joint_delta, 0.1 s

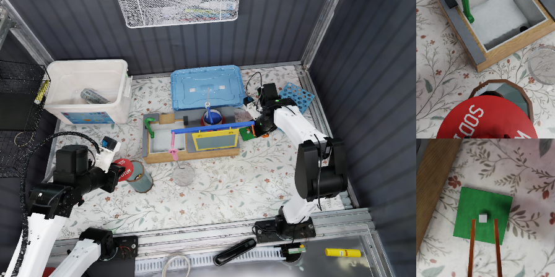R joints 5 97 69 -45 -5 -19, 364 -263 84, 27 11 -96, 41 -91 1, 30. L joints -14 47 51 -57 12 12, 212 218 201, 53 -34 -77, -51 -86 3, 22. Camera -91 -49 923, 46 -3 -89, -10 -99 -2

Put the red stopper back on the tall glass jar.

L455483482512443447494
